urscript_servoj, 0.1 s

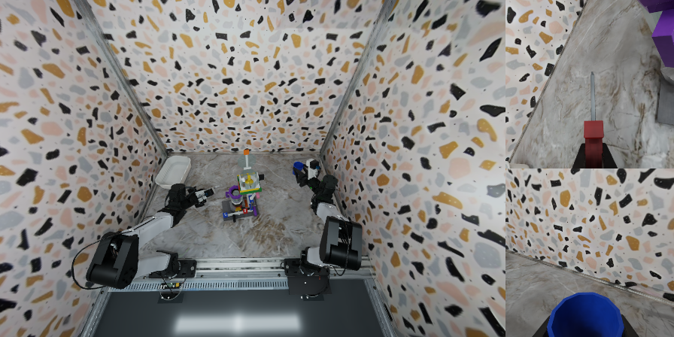R joints -15 80 35 43 -43 0, 400 -297 251, 89 46 -1, 46 -89 -1, 49. L joints -10 73 28 16 23 56, 337 174 140, 72 -54 -43, -67 -40 -62, 12. Camera -138 -48 898, 64 -2 -77, -1 -100 1
servoj([-0.2594, 1.4013, 0.6148, 0.7531, -0.7444, -0.0041]) # right
rq_move(122) # right
servoj([-0.1790, 1.2702, 0.4903, 0.2706, 0.4067, 0.9777]) # left
rq_move(224) # left

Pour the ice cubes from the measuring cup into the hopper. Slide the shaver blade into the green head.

servoj([-0.1845, 1.2030, 0.5115, 0.6425, -0.6550, -0.0006]) # right
rq_move(233) # right
servoj([-0.2174, 1.2291, 0.4518, 0.3675, 0.3773, 1.0929]) # left
rq_move(255) # left
